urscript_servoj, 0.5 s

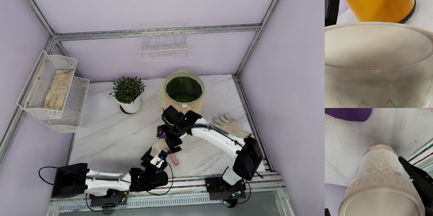R joints 47 93 80 -60 -29 116, 182 9 169, -18 52 -84, -91 -41 -5, 95. L joints -87 76 29 -6 -58 -22, 157 45 107, 86 -28 -43, -45 -81 -38, 77. Camera -90 11 983, 51 -1 -86, -5 -100 -2
servoj([0.8151, 1.6231, 1.3942, -1.0422, -0.5035, 2.0201]) # right
rq_move(1) # right
servoj([-1.5113, 1.3276, 0.5053, -0.0980, -1.0076, -0.3921]) # left
rq_move(50) # left

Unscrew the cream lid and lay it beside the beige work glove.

servoj([0.8302, 1.6224, 1.3753, -1.0344, -0.4842, 2.0218]) # right
servoj([-1.5113, 1.3276, 0.5053, -0.0980, -1.0043, -0.3921]) # left
rq_move(160) # left
